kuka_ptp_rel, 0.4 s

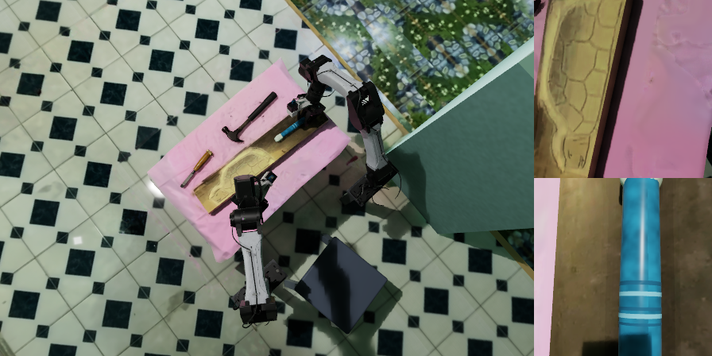R joints -7 128 99 -83 -35 -95, 356 -247 60, -23 61 -76, 94 -6 -33, 38. L joints -35 80 82 -69 4 47, 247 111 223, 29 -28 -92, -96 -16 -25, 46. Camera 77 201 1420, 15 -14 -98, -67 -74 0

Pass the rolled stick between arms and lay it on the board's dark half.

R: PTP_REL {A1 -1.51, A2 -3.70, A3 5.88, A4 -4.55, A5 -0.87, A6 -2.51}
R: GRIP(38.5)
L: GRIP(46.3)
